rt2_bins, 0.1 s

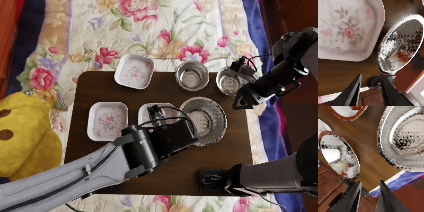R 249 -260 86, -21 30 -93, 45 -81 -37, 42. L 123 -48 78, 13 -37 -92, 39 -83 39, 43. Camera 86 1 609, 28 1 -96, 2 -100 -1

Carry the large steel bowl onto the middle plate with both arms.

0 129 128 127 128 129 128 139 128 128 127 128 128 128 134
